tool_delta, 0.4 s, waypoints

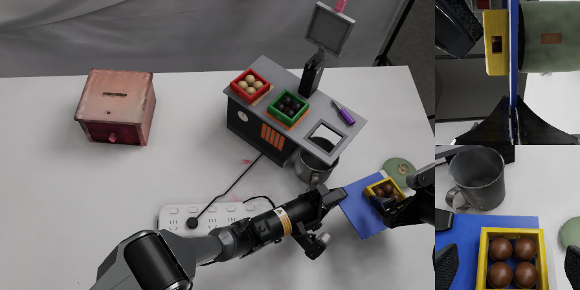R 343 710 314, -32 70 64, 90 3 43, 89. L 246 751 322, 90 9 43, -8 100 -4, 4. Camera 847, 0 86 51, 100 0 0

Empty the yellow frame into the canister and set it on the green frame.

R484500511501499503501 L501497501504501501496
